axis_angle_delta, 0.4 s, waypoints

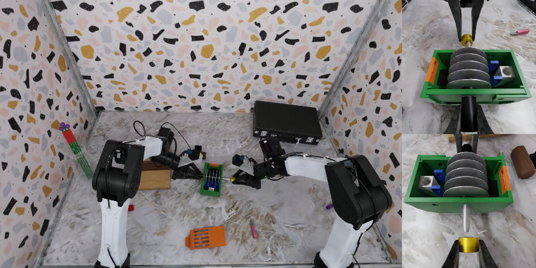R 335 -78 58, 12 72 -68, 99 -16 0, 23. L 356 67 53, -15 -85 -51, -99 17 2, 18. Camera -136 88 848, 66 -4 -75, -2 -100 3

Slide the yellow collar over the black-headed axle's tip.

right position: -0.4 -0.1 0.5; rotation: -0.13 -0.69 -0.71 1.2; gripper: 0.0
left gripper: 1.3
